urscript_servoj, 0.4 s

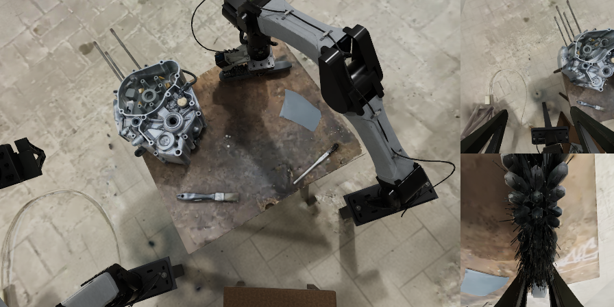R joints 23 141 124 -73 0 -56, 442 -154 30, 0 0 -100, 98 -19 0, 28. L joints 12 78 97 -84 6 12, 277 382 299, 43 -1 -90, -2 -100 0, 92. Camera -3 -3 843, 28 1 -96, -31 -94 -10
servoj([0.3961, 2.4687, 2.1680, -1.2654, -0.0008, -0.9789]) # right
rq_move(179) # right
servoj([0.2178, 1.3613, 1.6931, -1.4661, 0.1042, 0.2146]) # left
rq_move(0) # left

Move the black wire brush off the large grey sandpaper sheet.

servoj([0.4025, 2.4854, 2.1533, -1.2572, 0.0040, -0.9797]) # right
rq_move(255) # right
